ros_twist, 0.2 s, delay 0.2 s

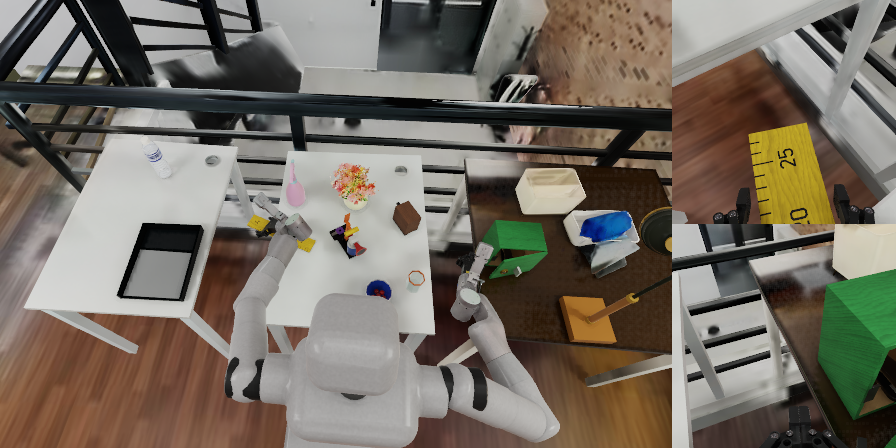R 474 -412 116, 86 -32 -40, -35 -94 -2, 0. L 623 343 10, 40 63 -67, 84 -54 0, 69. Camera -130 26 1279, 52 3 -85, 5 -100 0

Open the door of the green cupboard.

right_twist: {linear: {x: -0.072, y: -0.096, z: 0.023}, angular: {x: 0.00, y: 0.12, z: -0.53}}
right_gripper: {position: 0.000}
left_twist: {linear: {x: 0.003, y: 0.000, z: 0.002}, angular: {x: 0.00, y: 0.00, z: 0.00}}
left_gripper: {position: 0.067}
